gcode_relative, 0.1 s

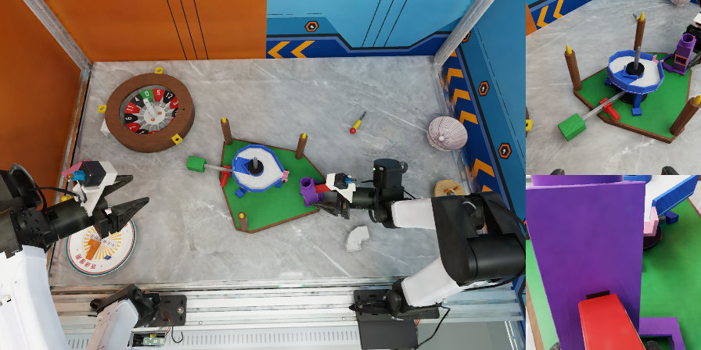R 275 -129 49, 20 92 -32, 97 -22 -3, 44. L 225 259 271, 54 -71 -45, -79 -61 2, 54. Camera 33 21 837, 36 -1 -93, -3 -100 0

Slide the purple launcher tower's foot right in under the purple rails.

T1 G91 G1 X2.9 Y-0.1 Z0.4 A-0.1 B0.2 C0.1 S43.7
